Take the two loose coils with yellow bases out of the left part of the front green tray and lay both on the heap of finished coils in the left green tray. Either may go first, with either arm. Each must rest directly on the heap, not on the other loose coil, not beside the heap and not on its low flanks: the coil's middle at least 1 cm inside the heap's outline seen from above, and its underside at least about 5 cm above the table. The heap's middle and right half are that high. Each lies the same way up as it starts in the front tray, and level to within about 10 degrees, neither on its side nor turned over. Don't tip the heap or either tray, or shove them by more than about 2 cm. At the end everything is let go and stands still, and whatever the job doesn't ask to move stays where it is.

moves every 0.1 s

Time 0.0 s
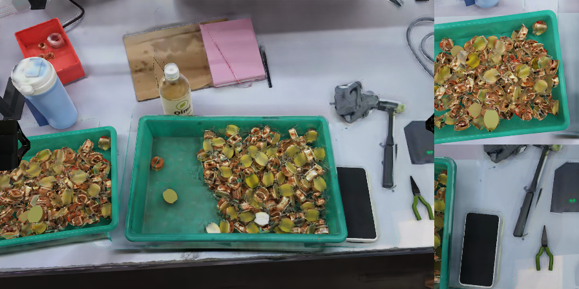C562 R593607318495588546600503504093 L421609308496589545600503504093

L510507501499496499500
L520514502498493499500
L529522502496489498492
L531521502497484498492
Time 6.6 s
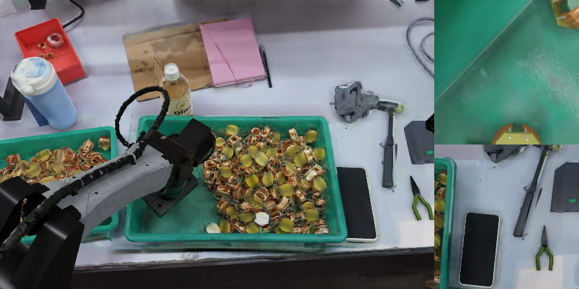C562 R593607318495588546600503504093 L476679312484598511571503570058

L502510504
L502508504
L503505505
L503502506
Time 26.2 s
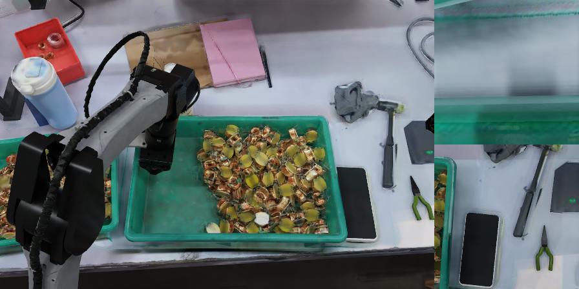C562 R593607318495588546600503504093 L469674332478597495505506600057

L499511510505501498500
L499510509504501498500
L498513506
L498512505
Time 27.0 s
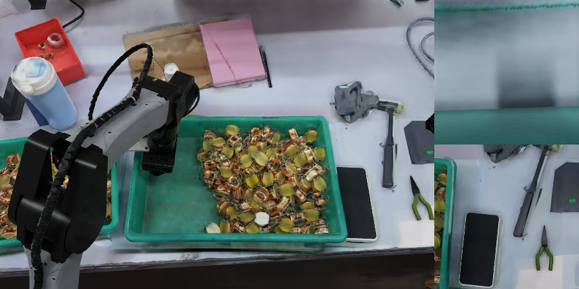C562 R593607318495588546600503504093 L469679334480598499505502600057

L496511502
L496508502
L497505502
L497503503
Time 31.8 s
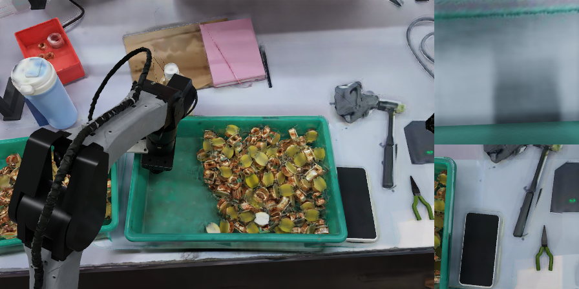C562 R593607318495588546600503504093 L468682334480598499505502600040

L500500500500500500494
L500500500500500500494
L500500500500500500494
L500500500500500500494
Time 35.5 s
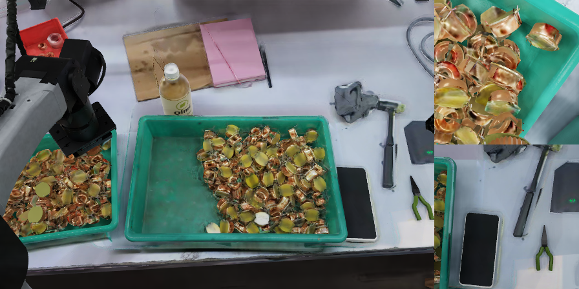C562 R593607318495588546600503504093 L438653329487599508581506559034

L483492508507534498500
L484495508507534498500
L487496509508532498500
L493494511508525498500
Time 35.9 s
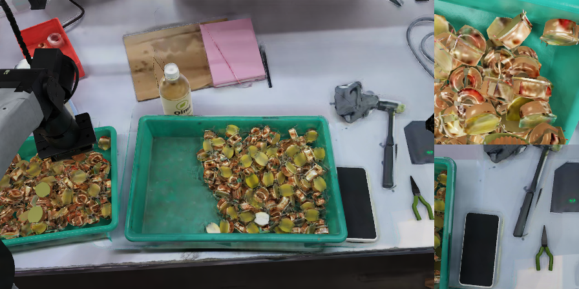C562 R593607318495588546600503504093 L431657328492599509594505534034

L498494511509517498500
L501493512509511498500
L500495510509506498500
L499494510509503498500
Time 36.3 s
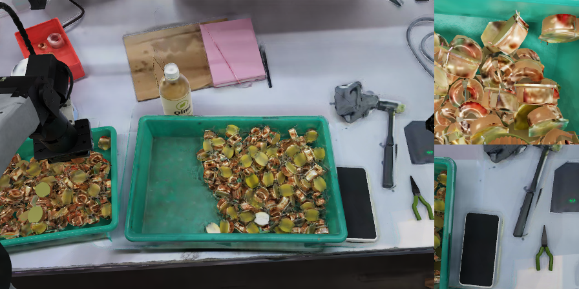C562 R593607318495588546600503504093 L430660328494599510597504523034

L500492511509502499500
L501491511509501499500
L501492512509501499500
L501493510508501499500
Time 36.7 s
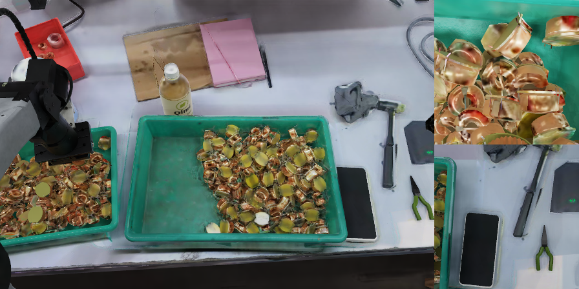C562 R593607318495588546600503504093 L429662328494599511597503523034

L501491510508501499500
L502489511508500499500
L502487510508500499500
L502487510507500499500
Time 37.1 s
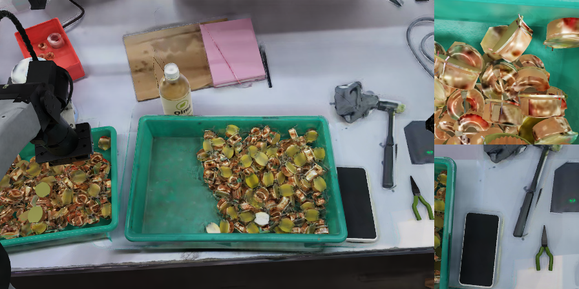C562 R593607318495588546600503504093 L429663328494599512597503522034

L502487509507500499500
L502487509507500499500
L502487509507500499500
L502487509507500499500
L502487509507500499500
L502488508507500499500
L502490506505500499500
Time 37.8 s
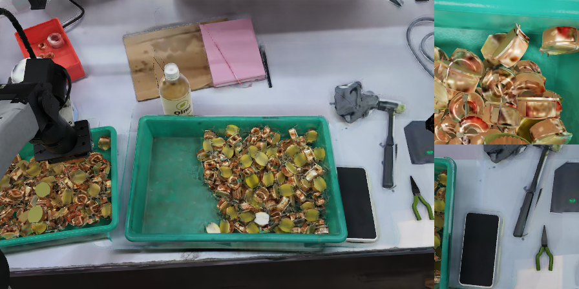C562 R593607318495588546600503504093 L429661330494599516597503522034

L501494504503500499500
L501498502
L501499502
L501498502
L500498502
L500499502
L500499502
L500498502
L500498502
L500498502
L500498502
L500498502
L500498502
L500498502
L500502502
L501504502
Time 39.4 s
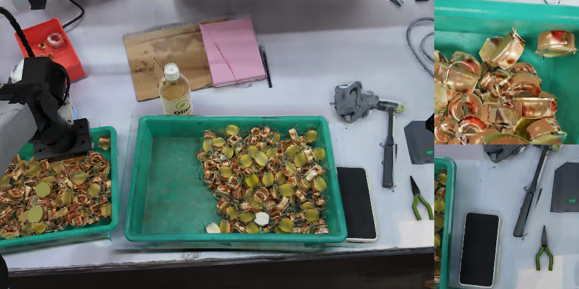C562 R593607318495588546600503504093 L429660330494598517597502522034

L501507502
L501510500
L501513499
L501515497
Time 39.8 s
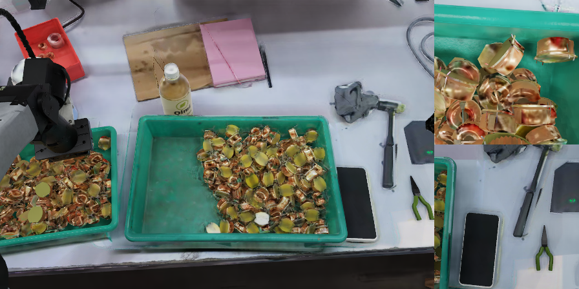C562 R593607318495588546600503504093 L429661331494598519597501522034

L501515498
L501516498
L501516498
L501517498
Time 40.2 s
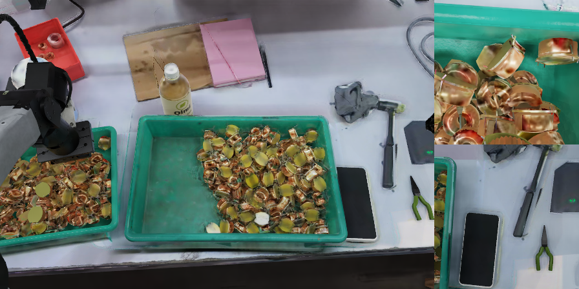C562 R593607318495588546600503504093 L429663331494598520597501522034

L501517498
L501515498
L501513498
L501513497
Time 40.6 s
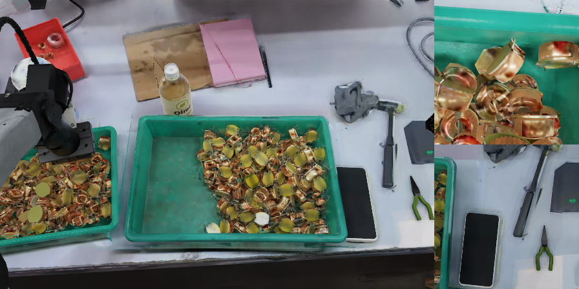C562 R593607318495588546600503504093 L429664331494598521597501522034

L501513496497500500500
L501513496497500500500
L501513496497500500500
L501512496497500500500
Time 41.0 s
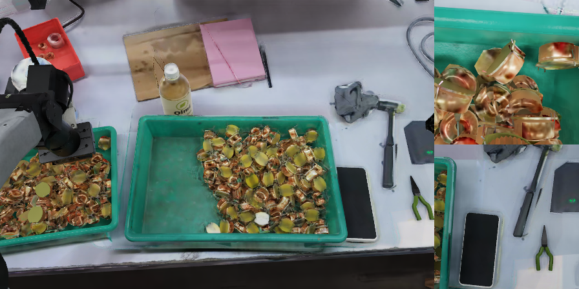C562 R593607318495588546600503504093 L429664331494598521597501522034

L501512496497500500500
L501511496496500500500
L501511496496500500500
L501511496496500500500
L501511496496500500500
L501511496496500500500
L501510496497500500500
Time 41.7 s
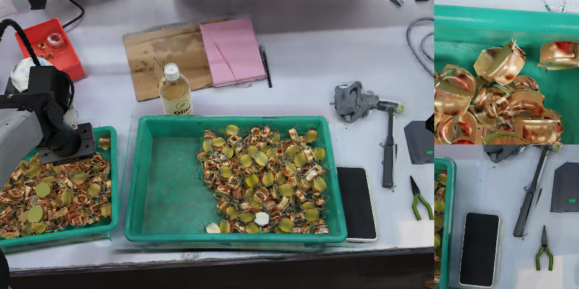C562 R593607318495588546600503504093 L429666331494598519597501522034

L501507496
L501504497
L501503498
L501502498
L501502498
L501502498
L501502498
L501502498
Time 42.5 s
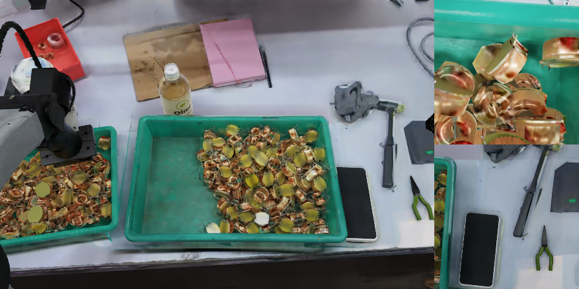C562 R593607318495588546600503504093 L429667330494598518597501522034

L501502499
hold
hold
hold
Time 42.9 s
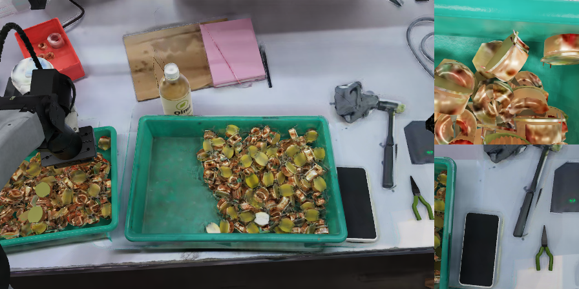C562 R593607318495588546600503504093 L429667330494598518597501522034

L500500501500500500515
L500500501500500500515
L500500500500500500510
hold
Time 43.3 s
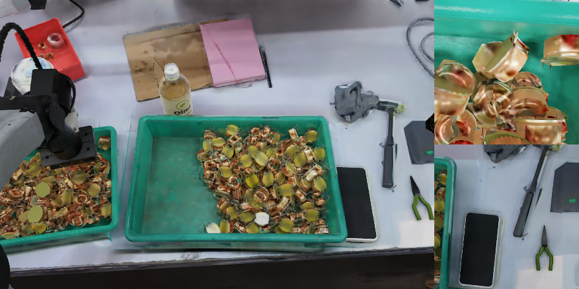C562 R593607318495588546600503504093 L429667330494598518597501522048

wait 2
L500490500
L500480500
L498462498
L497445497
L492437489503500500511
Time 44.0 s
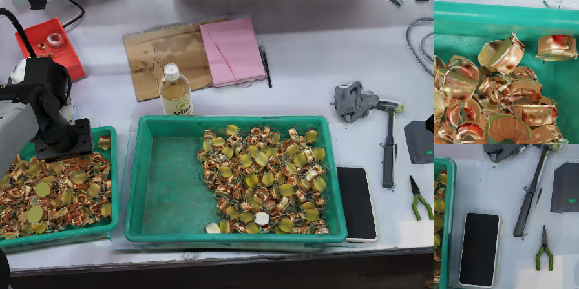C562 R593607318495588546600503504093 L429662331495598517597502522048

L488435477503500500511
L481441465502500501513
L478447460501500501508
L481459464501501501508
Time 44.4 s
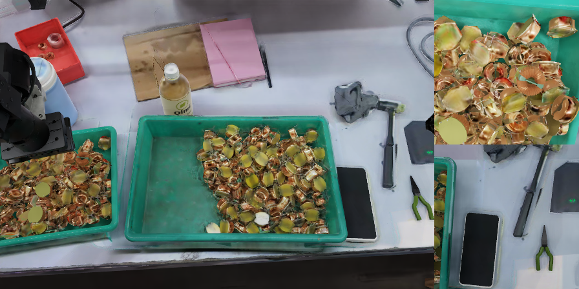C562 R593607318495588546600503504093 L424643322494598521597501524067

L485466469
L493477481
L497484489
L499488496
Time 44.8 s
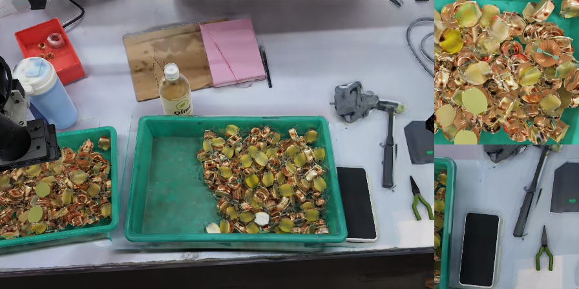C562 R593607318495588546600503504093 L421639316494598519597502524069

L499489498
L499488499
L499488499
L499488500
L499488500
L499488500503500500500
L499488500503500500500
L499488500503500500500
L498488500503500500500
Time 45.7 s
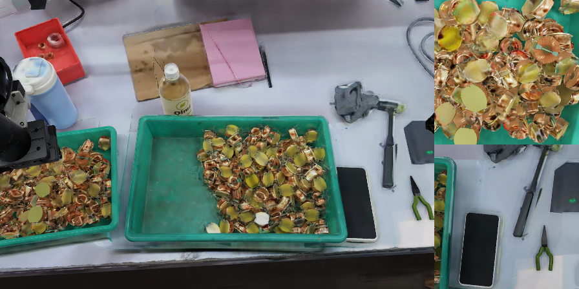C562 R593607318495588546600503504093 L422639316494598519597501523069

L498488500503500500500
L498489500503501500500
L499491499
L499491499
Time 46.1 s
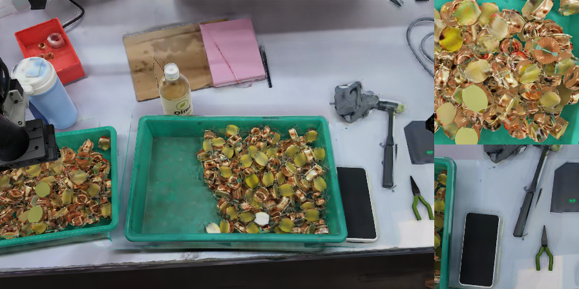C562 R593607318495588546600503504093 L421638316494598519597501523069

L499491500
L499491500
L499491500
L499491500
L499491500
L499492500
L500495499
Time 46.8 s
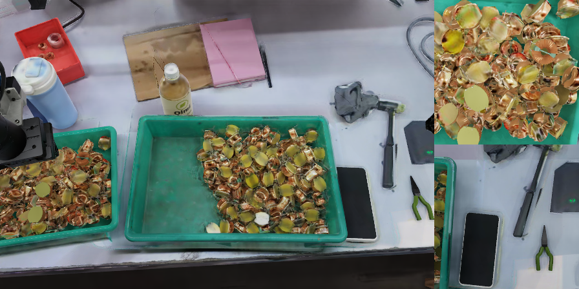C562 R593607318495588546600503504093 L421636316494597521597501522069

L500498499
hold
hold
hold
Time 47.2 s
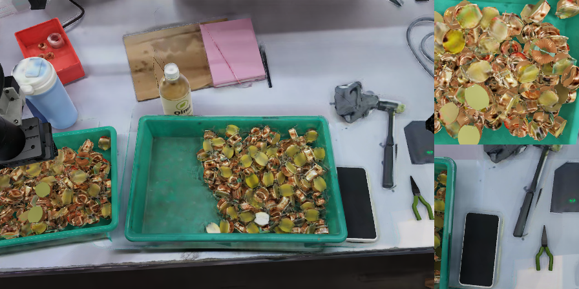C562 R593607318495588546600503504093 L421636316494597522598501522069

hold
hold
hold
hold
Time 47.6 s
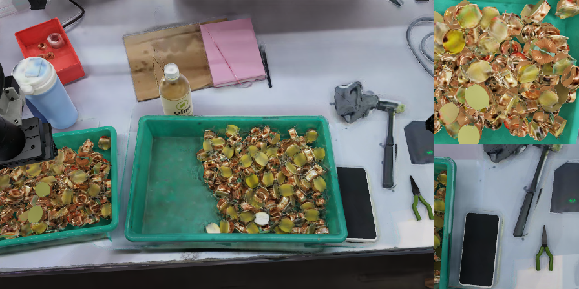C562 R593607318495588546600503504093 L421636316494597522598501522069

hold
hold
hold
hold
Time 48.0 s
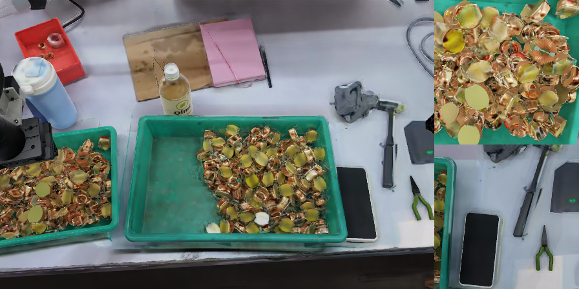C562 R593607318495588546600503504093 L421636316494597522598501522069

done
